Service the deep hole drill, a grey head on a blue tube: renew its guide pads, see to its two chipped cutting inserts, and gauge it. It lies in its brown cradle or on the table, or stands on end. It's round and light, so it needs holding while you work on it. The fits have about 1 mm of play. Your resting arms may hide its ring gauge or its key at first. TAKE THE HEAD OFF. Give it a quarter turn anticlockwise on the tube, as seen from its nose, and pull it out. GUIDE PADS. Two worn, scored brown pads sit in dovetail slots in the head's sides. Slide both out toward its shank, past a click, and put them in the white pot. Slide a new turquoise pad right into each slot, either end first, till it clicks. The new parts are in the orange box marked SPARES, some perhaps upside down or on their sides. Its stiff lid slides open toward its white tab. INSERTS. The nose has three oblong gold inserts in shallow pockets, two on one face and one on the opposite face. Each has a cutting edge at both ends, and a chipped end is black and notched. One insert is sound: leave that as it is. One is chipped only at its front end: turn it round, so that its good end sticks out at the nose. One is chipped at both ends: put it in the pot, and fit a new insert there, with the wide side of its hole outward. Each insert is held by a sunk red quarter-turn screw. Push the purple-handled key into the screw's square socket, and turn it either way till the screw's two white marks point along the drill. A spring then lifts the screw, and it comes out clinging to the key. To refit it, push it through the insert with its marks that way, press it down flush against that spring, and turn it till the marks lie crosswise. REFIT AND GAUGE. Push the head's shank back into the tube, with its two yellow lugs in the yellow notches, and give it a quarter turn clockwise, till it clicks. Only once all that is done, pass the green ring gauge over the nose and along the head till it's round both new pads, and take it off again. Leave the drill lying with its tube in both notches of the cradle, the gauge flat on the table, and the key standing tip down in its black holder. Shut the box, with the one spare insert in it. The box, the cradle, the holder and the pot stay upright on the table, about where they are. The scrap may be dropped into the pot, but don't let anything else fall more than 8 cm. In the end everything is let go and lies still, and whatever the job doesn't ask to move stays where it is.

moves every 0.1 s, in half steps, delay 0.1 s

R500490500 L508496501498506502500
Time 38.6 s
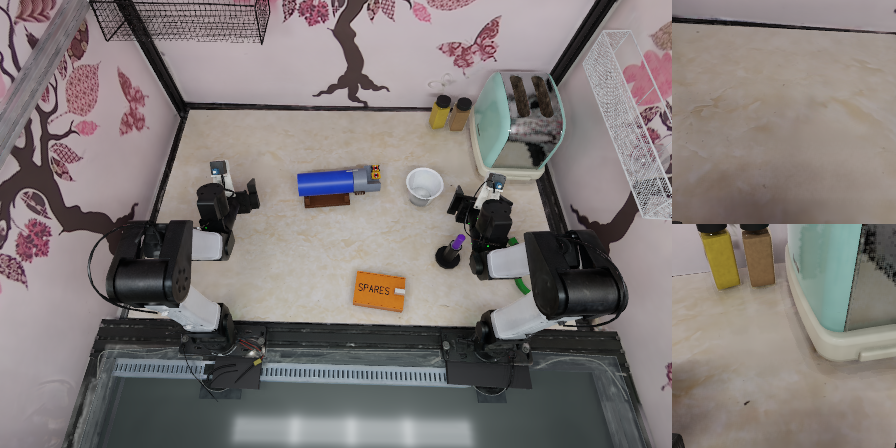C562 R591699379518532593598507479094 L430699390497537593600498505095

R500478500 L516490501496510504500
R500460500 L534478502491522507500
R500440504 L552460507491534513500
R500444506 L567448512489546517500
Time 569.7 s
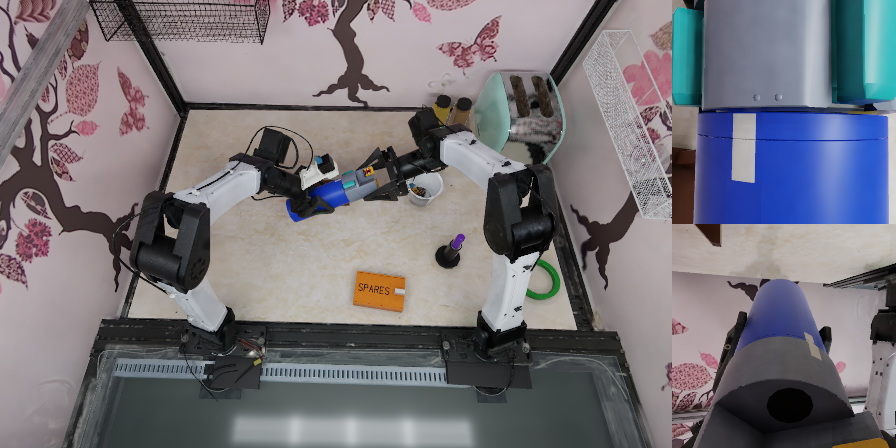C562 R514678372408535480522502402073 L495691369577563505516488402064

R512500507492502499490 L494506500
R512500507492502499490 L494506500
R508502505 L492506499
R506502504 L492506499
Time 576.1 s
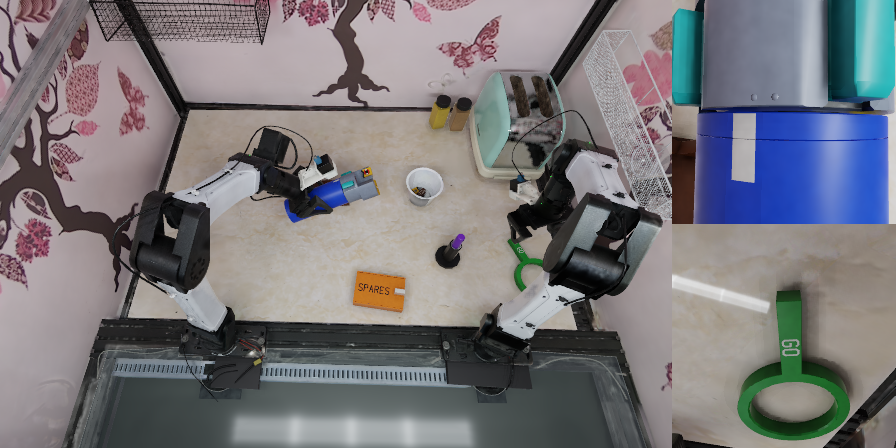C562 R619699346506598481596499528094 L494692370576565506518488402064

R511516481488494497500
R509516481490496499500
R509514483490496499500
R507514482490496499500
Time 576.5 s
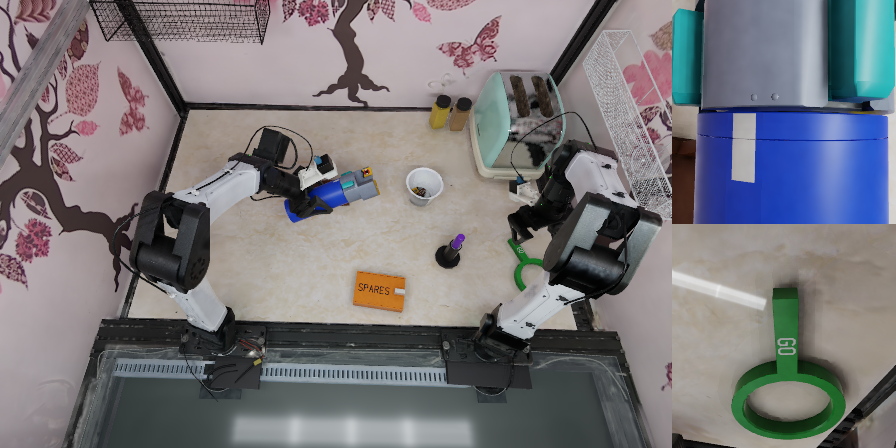C562 R619699345507598481595499530094 L494692370576565506518488402064

R505514484490496499500
R503510488492498499500
R502504494
hold
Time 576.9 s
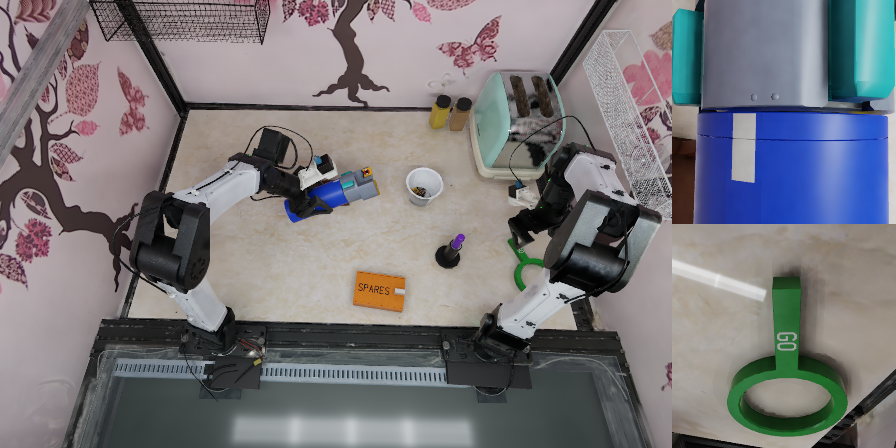C562 R620701344508597477595500532094 L494692370576565506518488402064

hold
hold
hold
R495496510502498500460
R493494520504496498460
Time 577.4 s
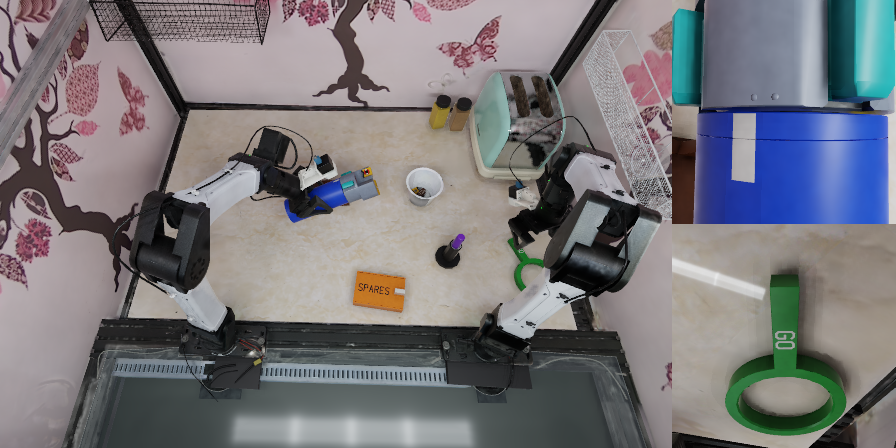C562 R620701344508597476595499532085 L494692370576565506518488402064

R490498525504496498469
R492500532504496498490
R492502536504498498495
R492502538506498498500
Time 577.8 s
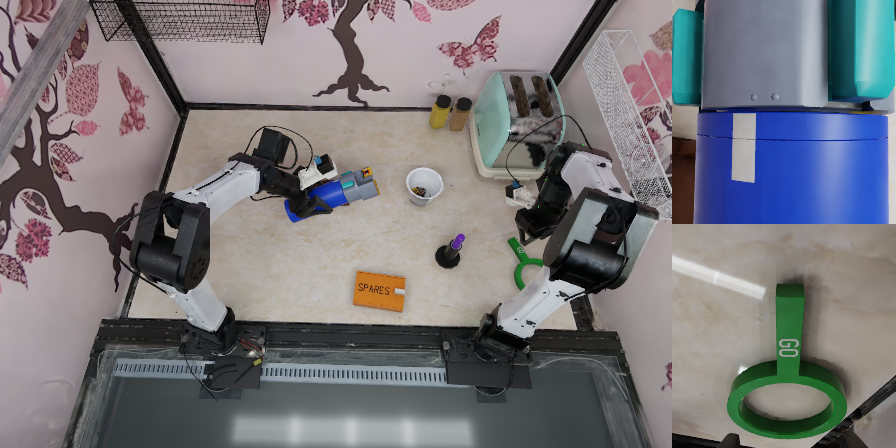C562 R619702345509597476594500534045 L494692370576565506518488402064

R490512529504500498500
R488524523504500500500
R493538520
R493550516
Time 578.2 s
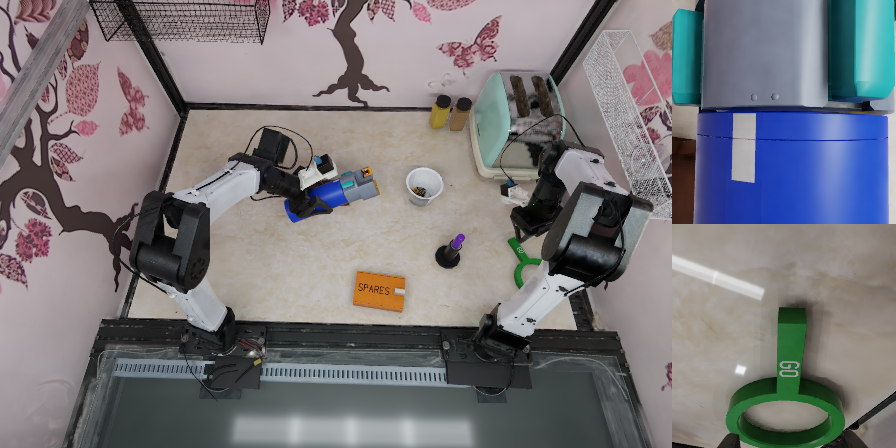C562 R618704348509596475593500535045 L494692370576565506518488402064

R493556512
R495554516
R497540518506502496500
R497534520506502496500
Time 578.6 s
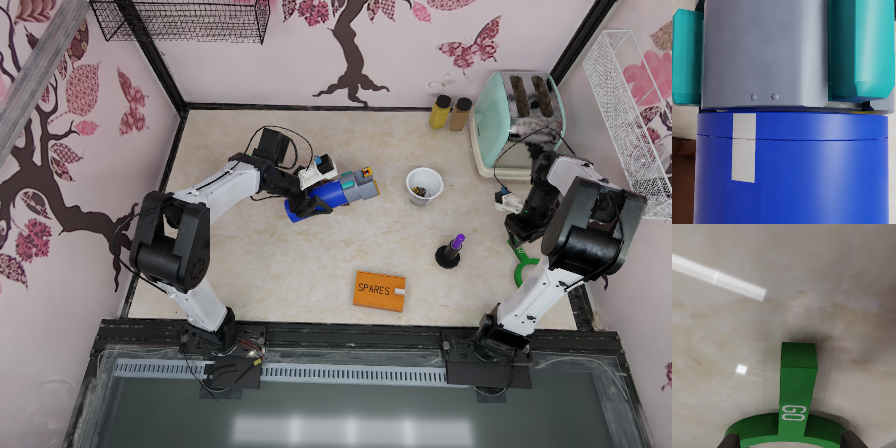C562 R618713347508596474593502536045 L494692370576565506518488402064

R497530518506504498500
R497528514506504498500
R495526510
R495522510
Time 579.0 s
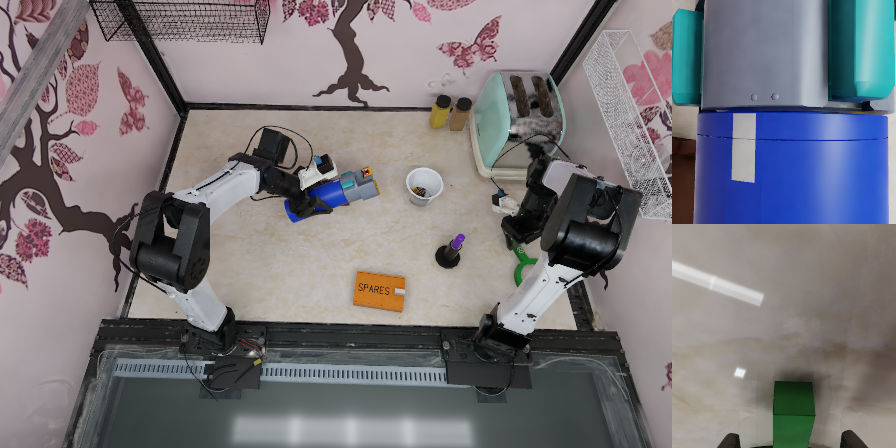C562 R618717348509596475594501535045 L494692370576565506518488402064

R497518510
R497516510
R495512508
R500510506
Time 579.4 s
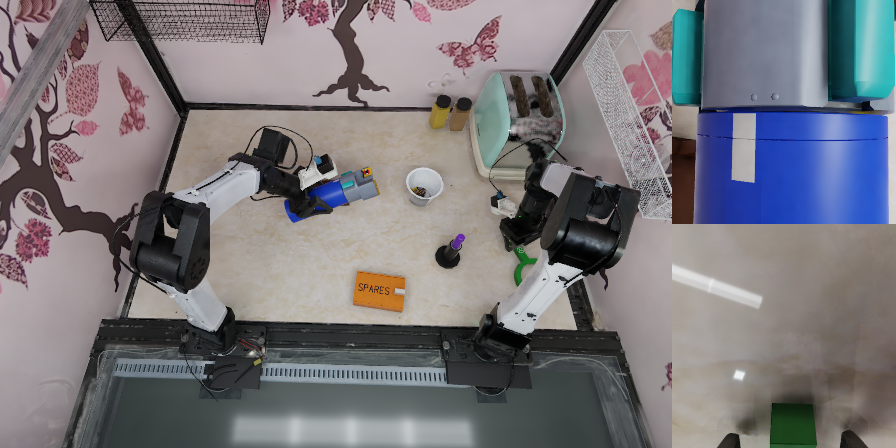C562 R618719348509597476594500535045 L494692370576565506518488402064

R504506502502506500500
R504506502502506500500
R500504504
R500504504
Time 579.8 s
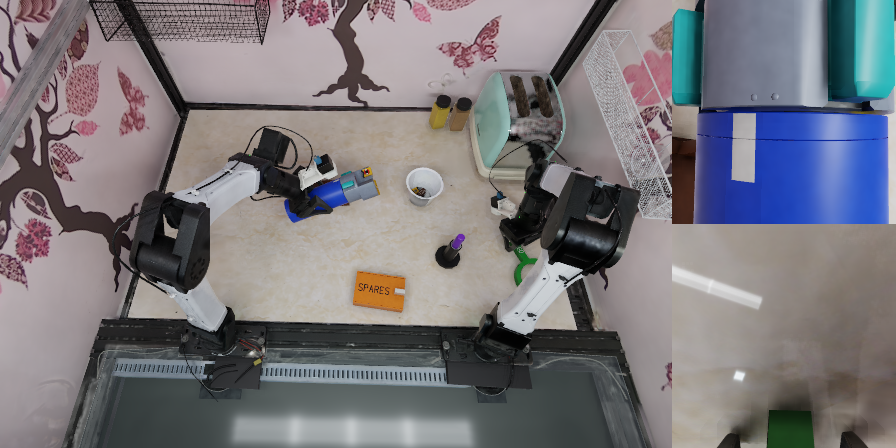C562 R618720348509597476594500535045 L494692370576565506518488402064

R500502504
R500502504
R500502504
R500502504
R498502504
hold
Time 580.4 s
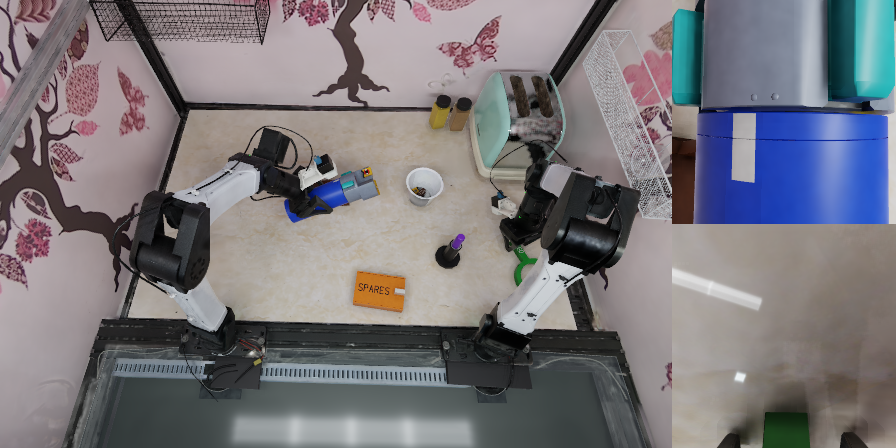C562 R619720348509597476594499534045 L494692370576565506518488402064

hold
hold
hold
R498500500500500500460
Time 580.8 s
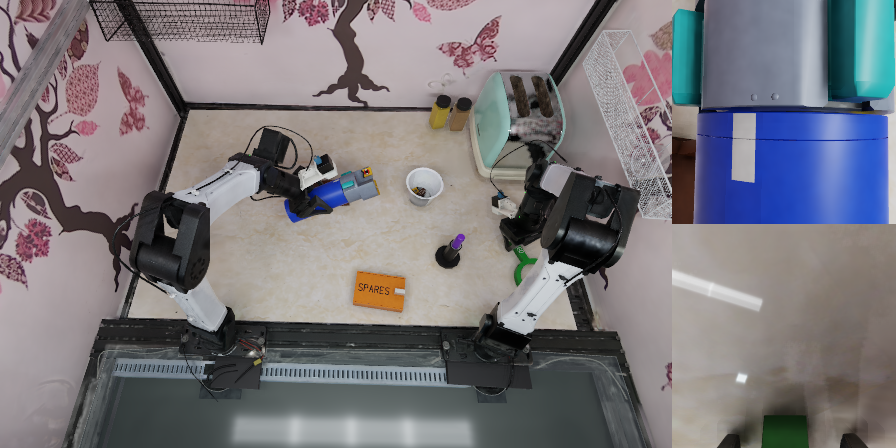C562 R619720349509597476594499533045 L494692370576565506518488402064

R498500500500500500460
R498500500500498500477
R498500500500498500486
R498500500500498500486
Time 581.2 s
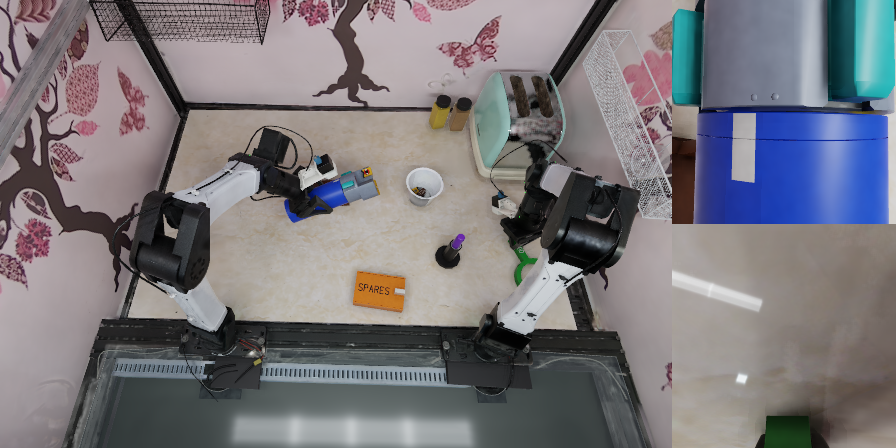C562 R619720349509597476594499533016 L494692370576565506518488402064

R500500498500500500486
R500496498 L499512490500504498490
R500492500 L499522480500506494490
R500474500 L499538454501512488490
R500458500 L499552430499518482490
R500452500 L499542426499520480490
R496430496504498502490 L503506422506524474490
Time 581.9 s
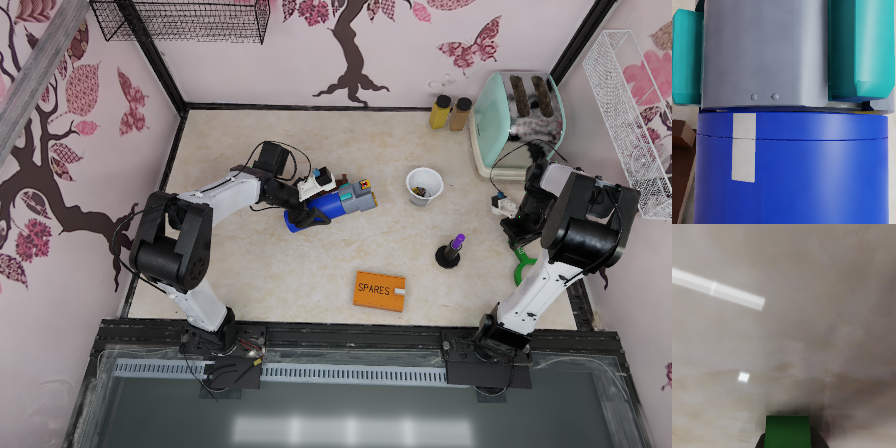C562 R618720348508597475595500533016 L493700364576564502516484403064

R491410487506498502490 L509474420510526467490
R489412485506498502490 L511462429510524467490
R478414472507498509490 L510462439506522470490
R465422460507498514490 L507470448504518476490
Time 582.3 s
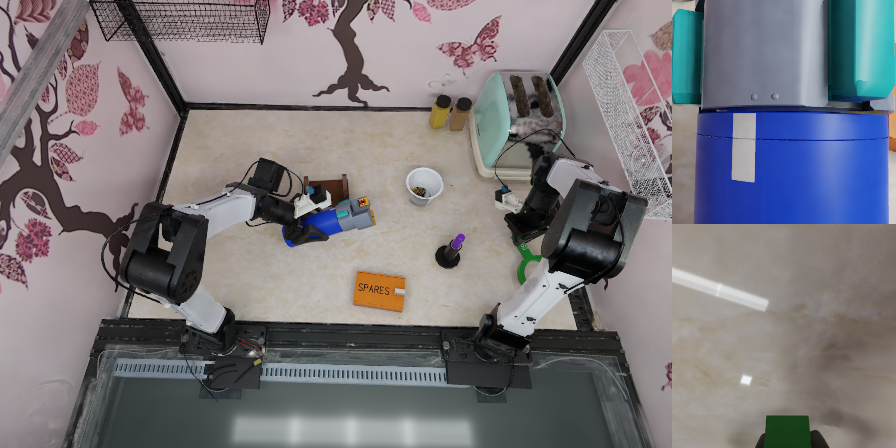C562 R617711347506597478595501532016 L493699354582558497507486401064

R453422449507498518490 L505476450499516480490
R440426444507498522490 L503484456497514484490
R429430445504498526490 L502488464497512488490
R423436449504498530490 L502494468495510490490
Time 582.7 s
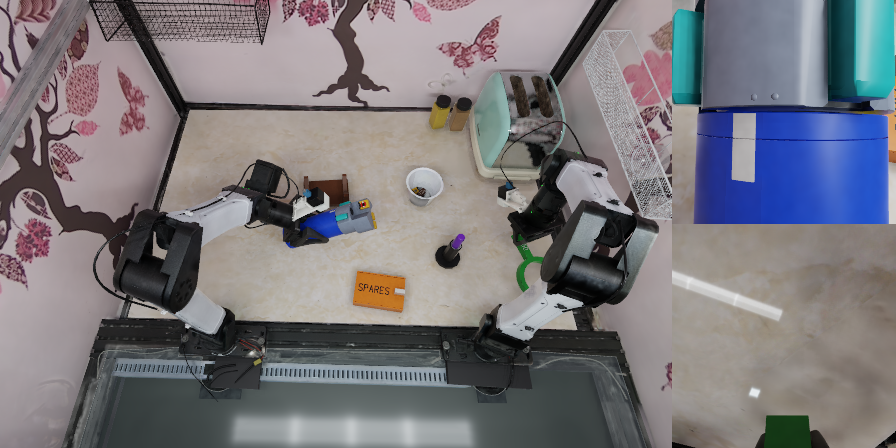C562 R610701342499599484595506532016 L493696352585553496501490401064

R438450460502498524490 L502496468493508491490
R432452463502498524490 L502496470493508491490
R424450469502496526490 L502496470493506491490
R412442468504496530490 L500498472493506491490
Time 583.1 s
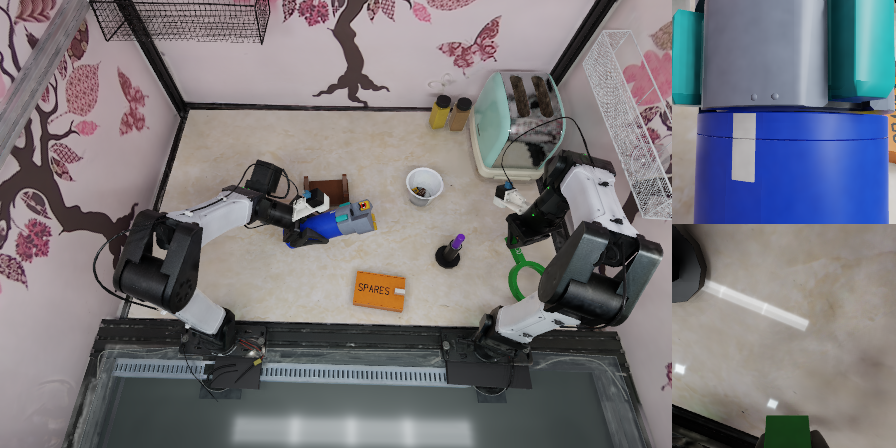C562 R602694338487598487593516532016 L493696351585552495500490401064

R430450471502498524490 L499498478492504493490
R427450477500502526490 L501498490496502496490
R421448483500502528490
R409442488502502530490
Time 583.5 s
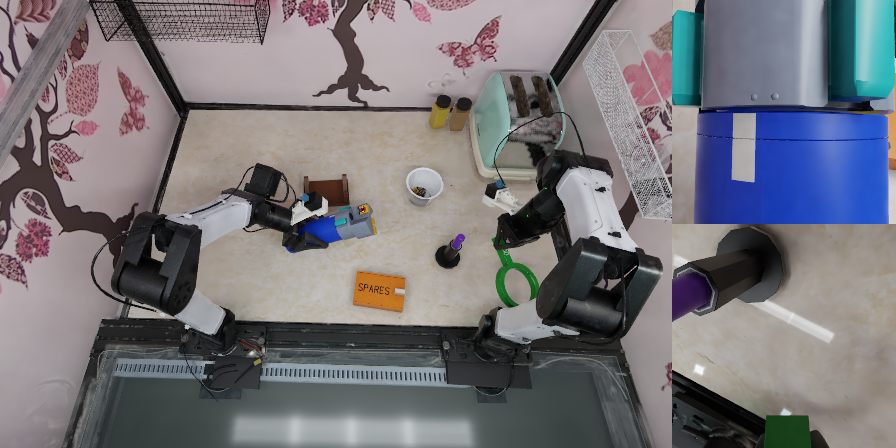C562 R591689335475596487590527534016 L493695348587549491497487401064

R428446491504504524490
R426444497504504524490
R422444503502504528490
R407440508500502530490
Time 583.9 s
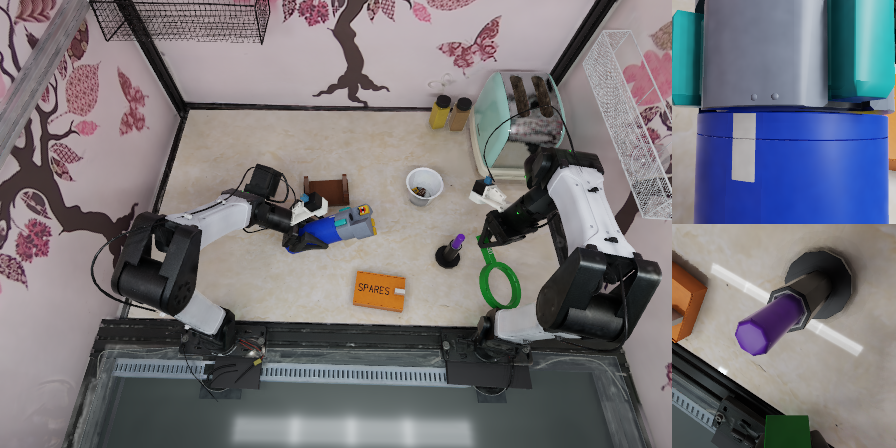C562 R581684335464593487586538534016 L493695348587549491497486401064

R427448505500504526490
R425452509498506526490
R421456513494506528490
R408452520494504532490
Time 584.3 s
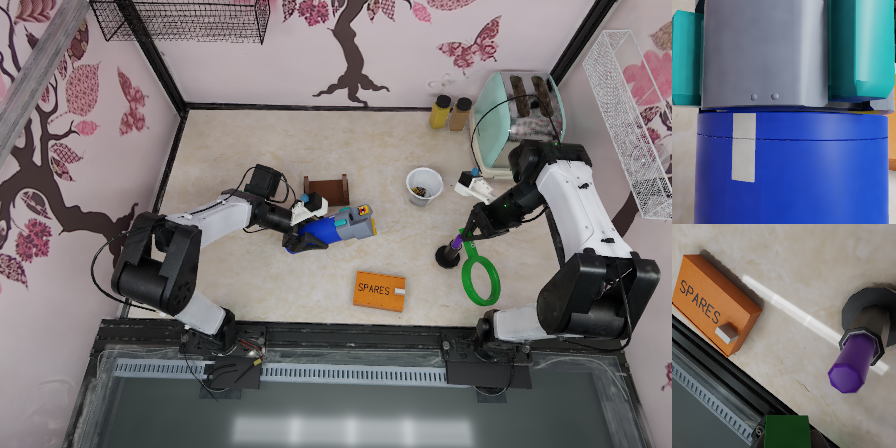C562 R570679337454588488581547535016 L493695348587549491497487401064

R427458517496504528490
R428458523494504528490
R426458531496504528490
R411456540496502532490
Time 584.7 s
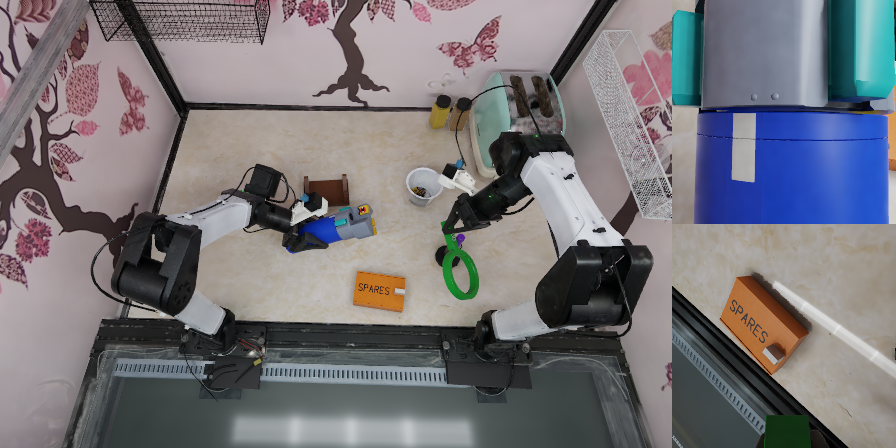C562 R559676339445582484575557534016 L494695348587549491497487401064

R430462531496504528490
R429460537496504528490
R427460545496502528490
R414458553496500530490
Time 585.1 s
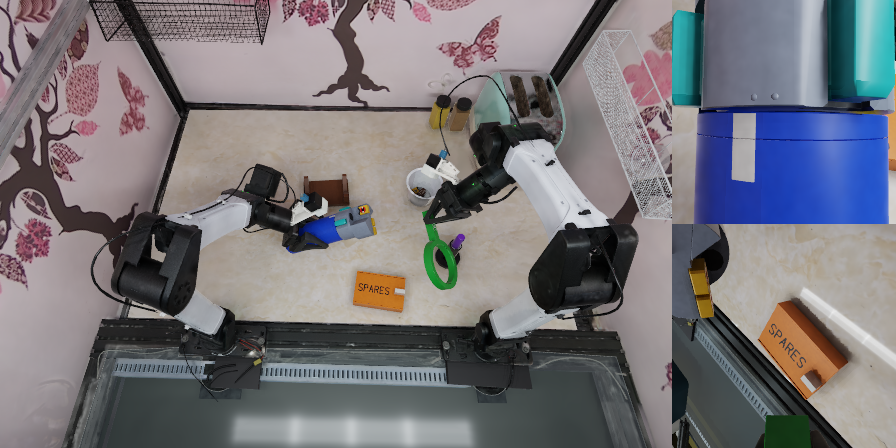C562 R548673344437575480569566531016 L494695348587549491497487401064

R431464542498500526490
R437466540496502526490
R441466540496502526490
R441466544496500524490
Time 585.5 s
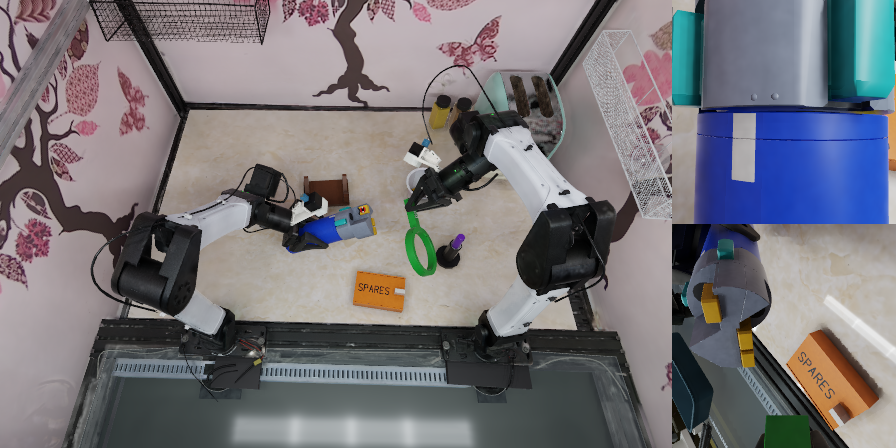C562 R539672351430568477562573529016 L494695348587549491497487401064

R445468539497500522490
R456468529499500520490
R464468524499502518490
R468470522499500516490
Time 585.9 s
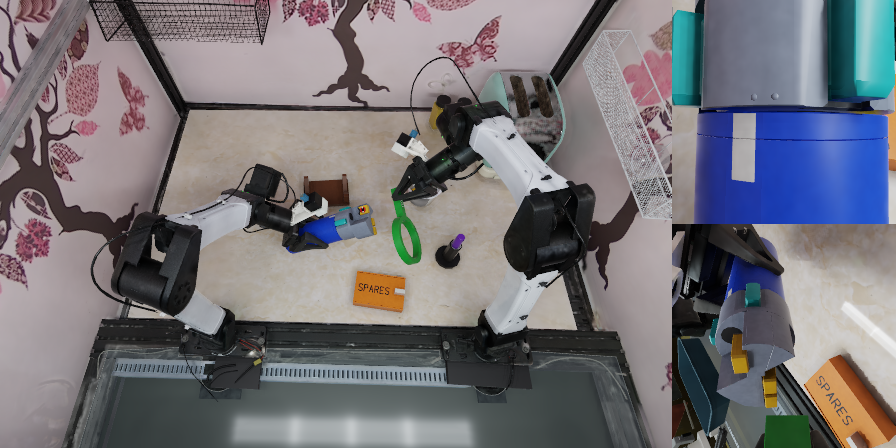C562 R533671357426563475557578527016 L494695348587549491497487401064

R473470520499500514490
R473472518499500514490
R475472512499500512490
R477472509497500512490
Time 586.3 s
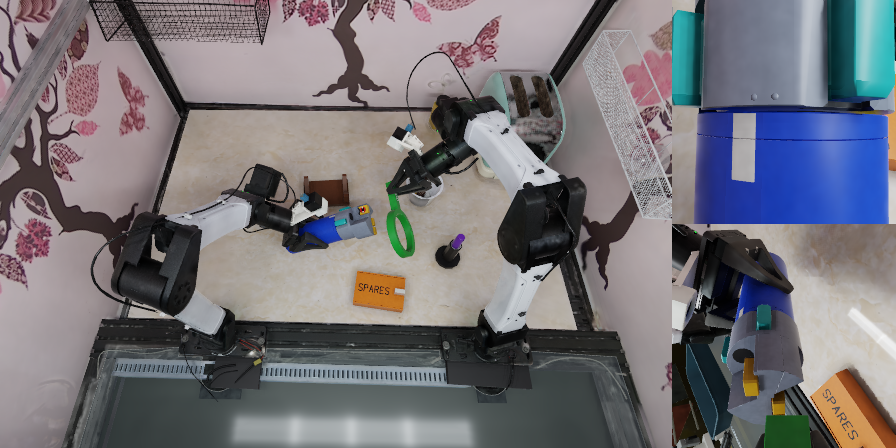C562 R530670360424560475554579527016 L494695348587549491497487401064

R482474505497500510490
R486476501497500510490
R488480495499500508490
R490482493499500508490
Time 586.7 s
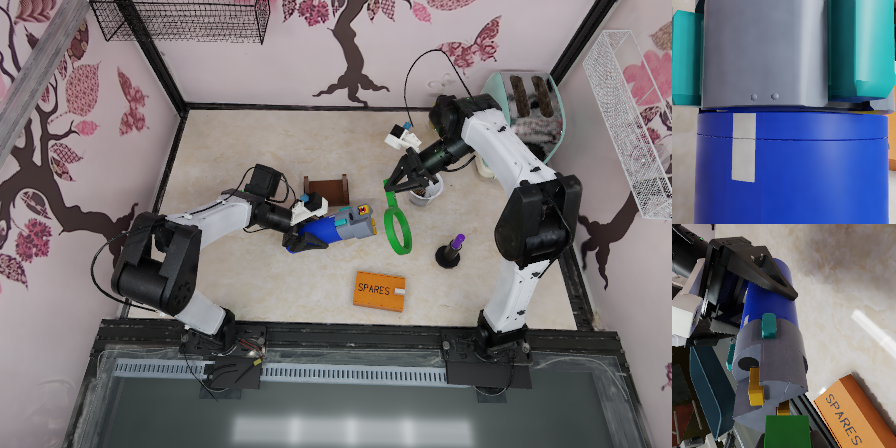C562 R529670361424559474553580527016 L494695348587549491497487401064

R490480493499500508490
R490482493499500508490
R490480493499500508490
R490480493499500508490
R490480493499500508490
R490480493499500508490
R490482493499500508490
R494484496
R496488496
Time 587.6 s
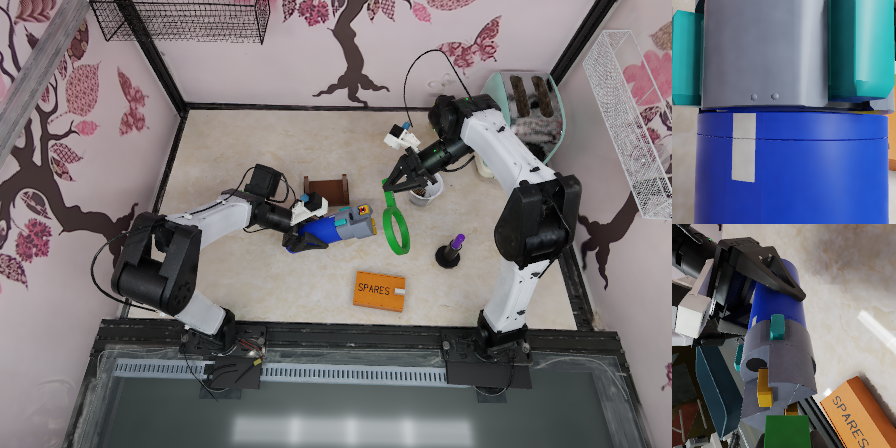C562 R528669361422557474551582526016 L494695348587549491497487401064

R500490496
R500492498
R502494498
R502494498
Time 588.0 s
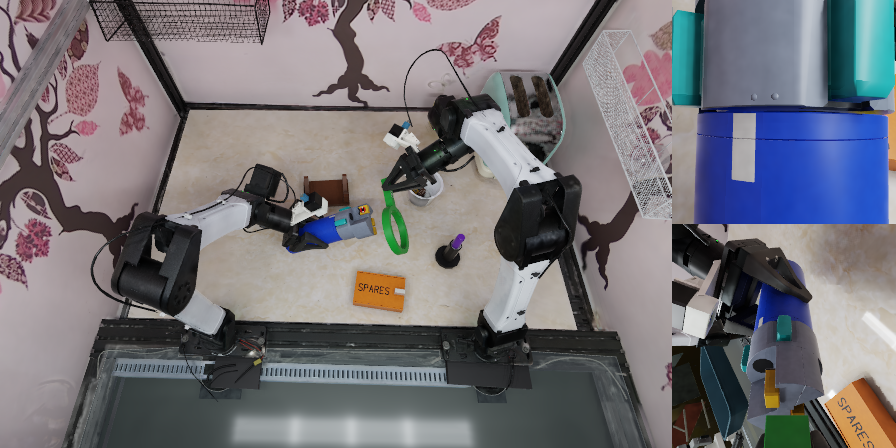C562 R527668361421556474550583526016 L494695348587549491497487401064

R502496498
hold
hold
hold
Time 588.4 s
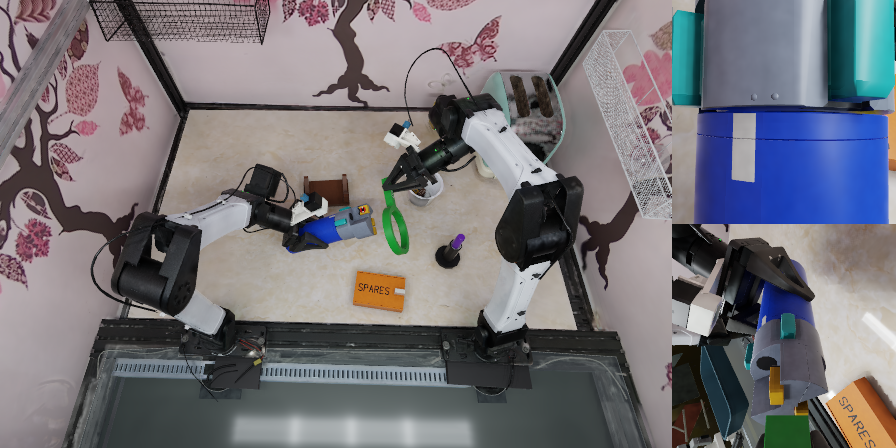C562 R527667361421556474550583526016 L494695348587549491497487401064

hold
R498502506
R495502512
R486502525
R479504539
R471510548
R471524550494500500490
R478526537492500499490
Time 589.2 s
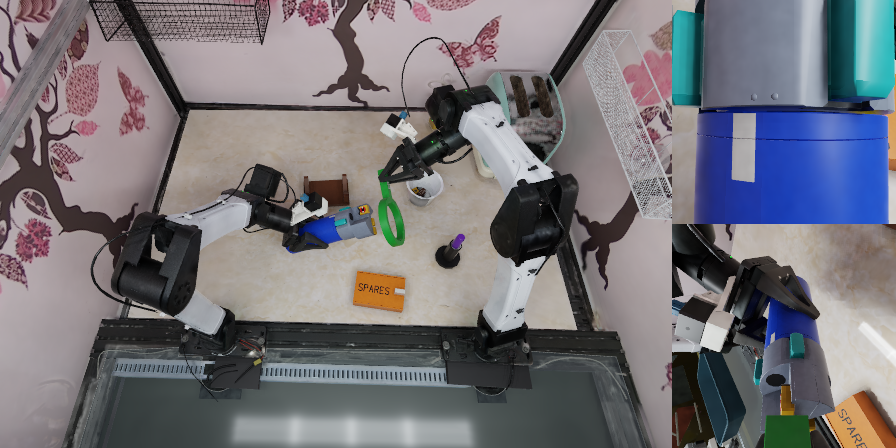C562 R525665365421556476549582529016 L493695348587549491497487401064

R480524527494500500490
R478522523
R475522520
R475526518
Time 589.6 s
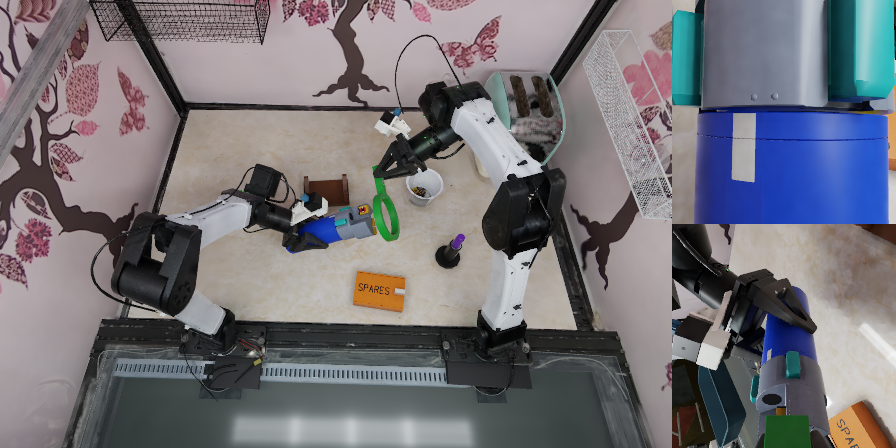C562 R522666368421556475549582529016 L493695348587549491497487401064

R479520521498500500490
R480512525504502502490
R484512525
R489514521
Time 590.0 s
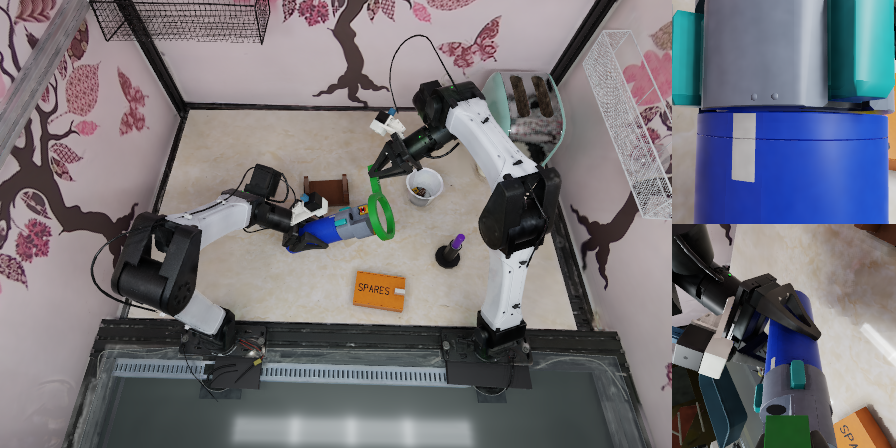C562 R520666369421556475549582529016 L493695348587549491497487401064

R491520515498500500490
R493526510
R493528508494500498490
R493528508494500500490
R493528510494500500490
R495528510
R495526510
R495526510
R495526510
R495526510
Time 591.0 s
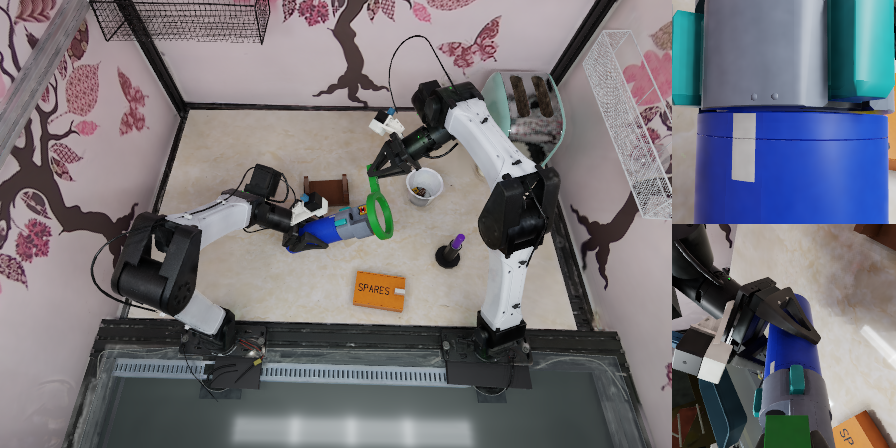C562 R519667369421556475549582528016 L493695348587549491497487401064

R495518508
R498508504
hold
hold
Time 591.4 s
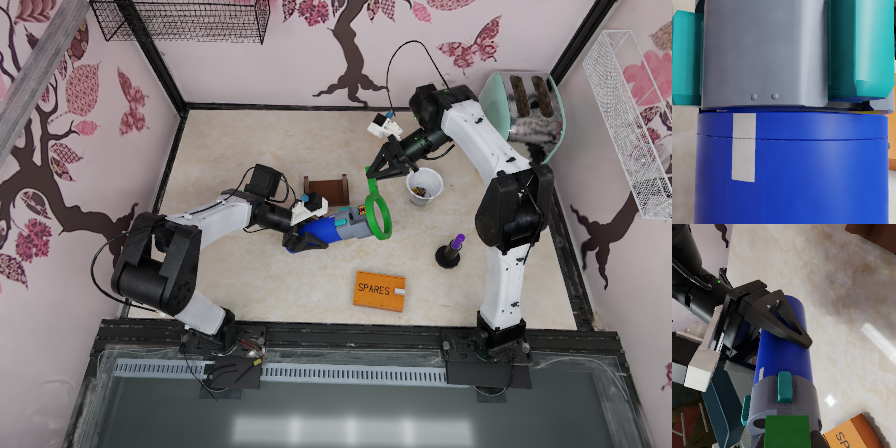C562 R519670370421556474549583527016 L493695348587549491497487401064

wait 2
R498500498
R496502498
R492504497
R488504499
R486504501
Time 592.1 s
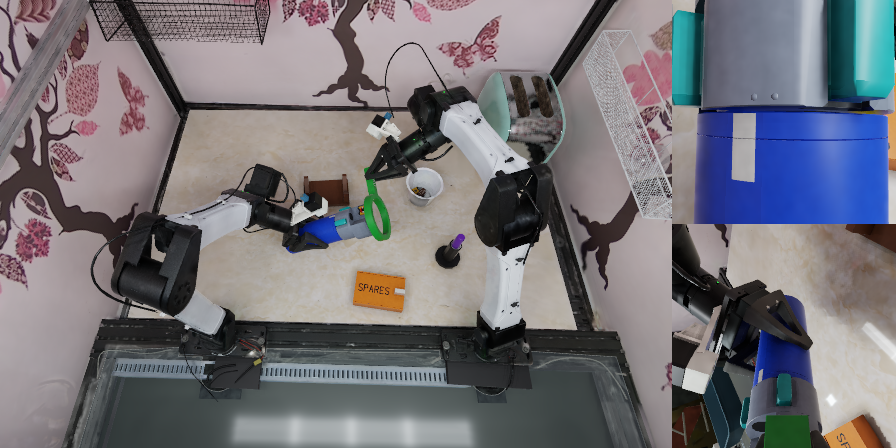C562 R518671370421556474549583526016 L493695348587549491497487401064

R486504501
R490502501
R490502503
R488502503
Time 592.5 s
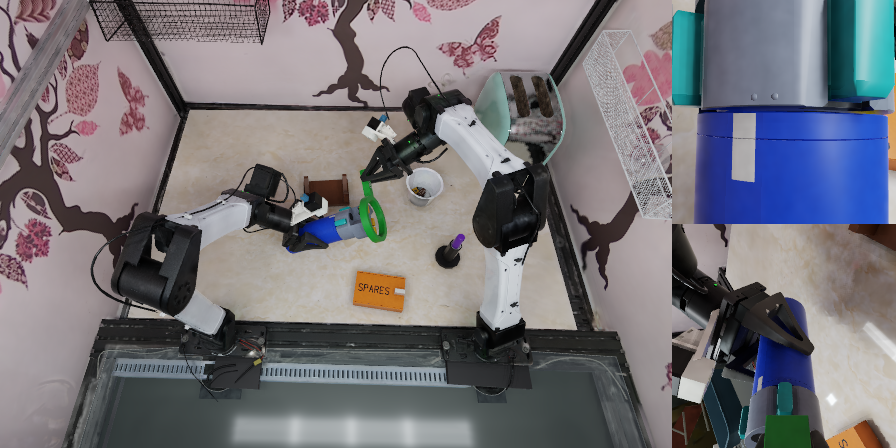C562 R516672370421555473549583526016 L493695348587549491497487401064

R490502503
R488504503
R488502503
R490502503
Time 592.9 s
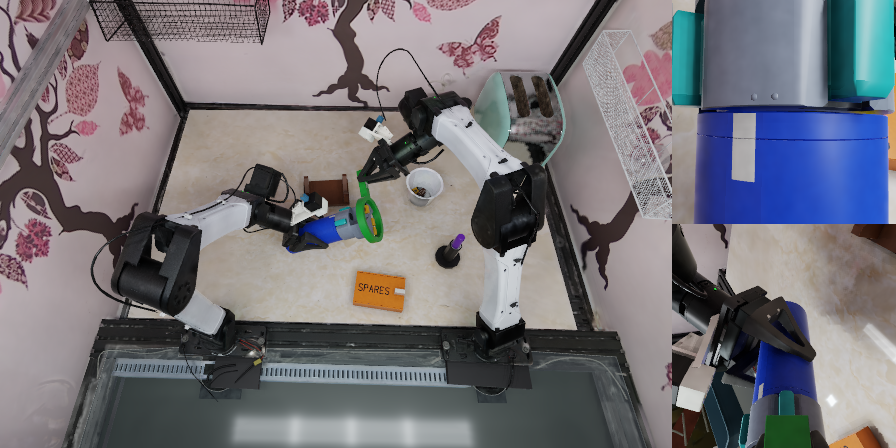C562 R514673370421555474549583527016 L493695348587549491497487401064

R488504505
R486504507
R486504507
R485506509
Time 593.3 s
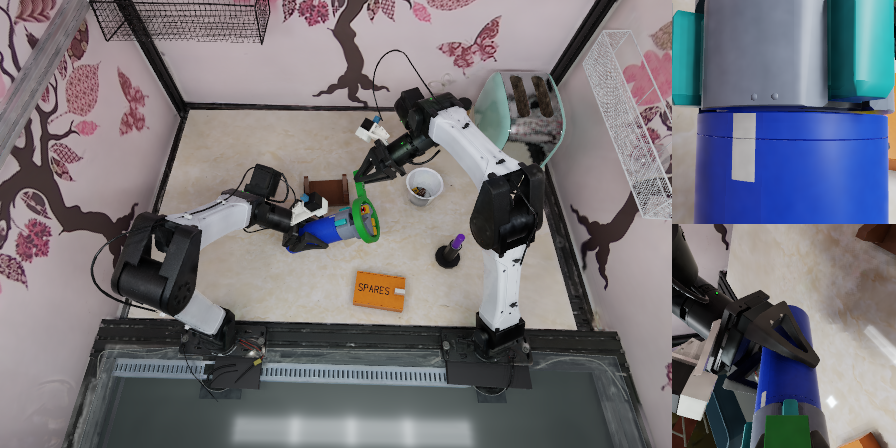C562 R512673370421555474549583527016 L493695348587549491497487401064

R485508511
R487506511
R485506511
R483504511
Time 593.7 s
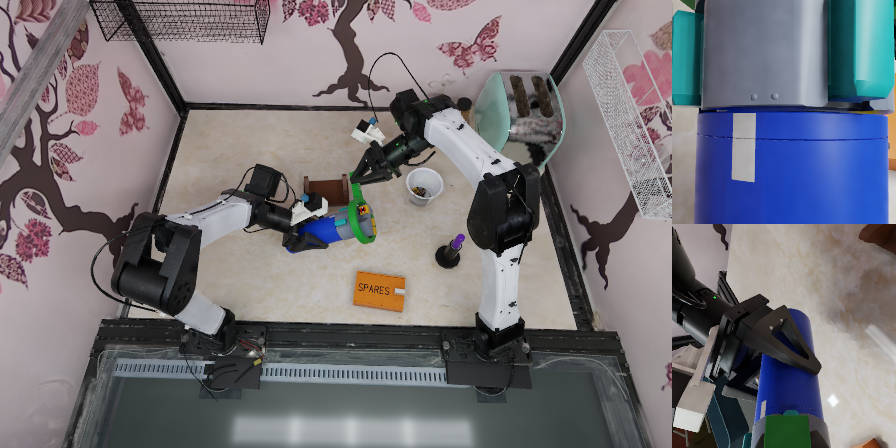C562 R510674370421555473549583526016 L493695348587549491497487401064

R485504511
R485506509
R485508509
R487508509
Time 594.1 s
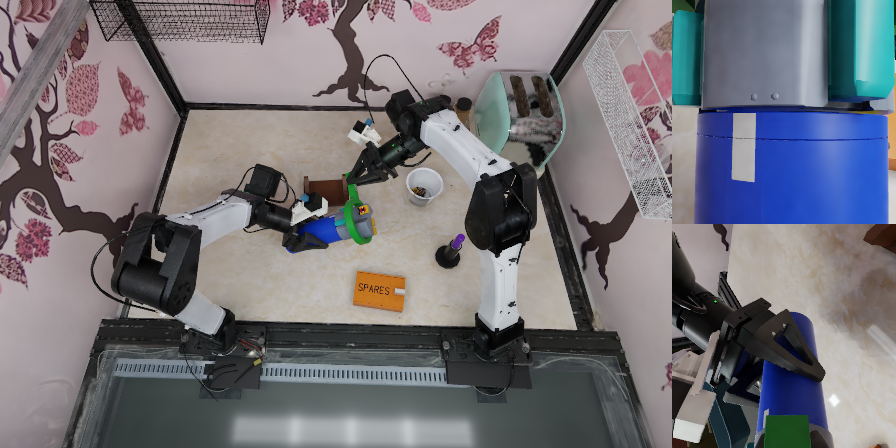C562 R508675370421555473549583526016 L493695348587549491497487401064

R486512507
R486516507
R486516505
R480518505
